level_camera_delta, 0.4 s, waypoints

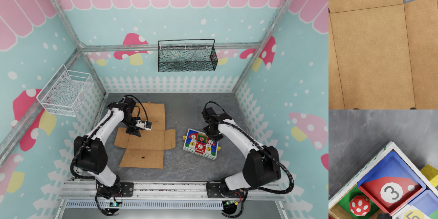R 287 780 359, 19 98 11, 46 1 -89, 0. L -151 745 381, 36 93 -6, -18 1 -98, 45. Camera 881, -1 80 59, 100 1 0

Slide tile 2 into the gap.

R484492501500503498501 L500500500500500500499
